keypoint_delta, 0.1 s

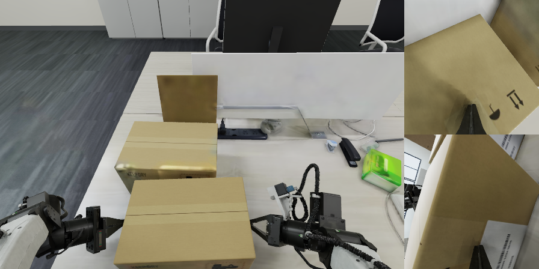R 123 575 236, -82 42 38, 55 78 32, 0. L -212 568 241, 73 52 43, -11 -54 84, 0. Camera 693, -1 71 71, 100 1 0

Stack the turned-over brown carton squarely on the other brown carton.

R487494495484474478479476482 L517498493520478489521476488
